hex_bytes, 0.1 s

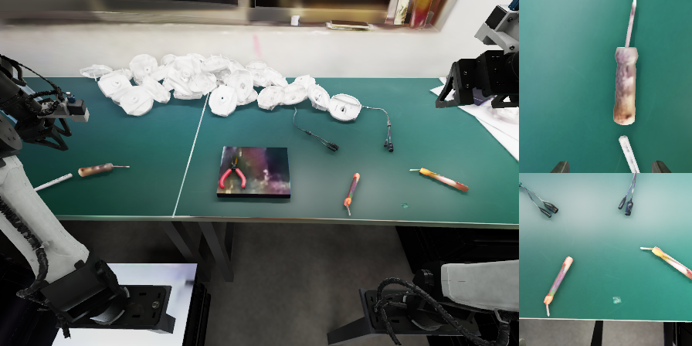R 364 241 352, 1 87 49, 100 0 -2, 94. L -516 415 454, 15 98 10, 25 6 -97, 48. Camera 547, -1 78 63, 100 1 0

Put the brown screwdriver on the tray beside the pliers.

8008008008008008000008067FD7FB8008008007E4
